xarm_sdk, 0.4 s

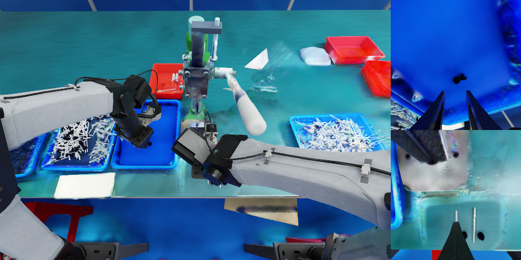R 244 -36 43, 35 2 -94, -1 -100 -3, 2. L 326 184 41, 3 0 -100, -53 -85 -1, 39. Camera 51 1 580, 51 0 -86, 0 -100 0
right.set_servo_cartesian([243.6, -36.4, 42.8, -178.4, -20.6, -1.3])
right.set_gripper_position(14)
left.set_servo_cartesian([325.9, 184.1, 40.9, -179.3, -1.5, -32.1])
left.set_gripper_position(356)

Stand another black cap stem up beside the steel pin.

right.set_servo_cartesian([239.8, -38.7, 22.5, -180.7, -18.7, 0.0])
right.set_gripper_position(0)
left.set_servo_cartesian([320.6, 187.0, 22.9, -179.4, 1.5, -32.1])
left.set_gripper_position(220)
